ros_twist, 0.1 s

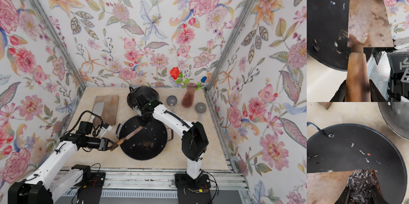R 304 -9 151, 21 25 -95, 69 -73 -4, 30. L 151 147 141, 8 -86 -50, -36 -49 79, 33. Camera -124 -72 875, 64 0 -77, 1 -100 1

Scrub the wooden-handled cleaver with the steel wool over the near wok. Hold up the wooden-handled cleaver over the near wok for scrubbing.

right_twist: {linear: {x: -0.052, y: 0.031, z: 0.019}, angular: {x: 0.02, y: 0.04, z: -0.15}}
right_gripper: {position: 0.000}
left_twist: {linear: {x: 0.055, y: -0.022, z: -0.015}, angular: {x: 0.04, y: -0.01, z: 0.06}}
left_gripper: {position: 0.000}
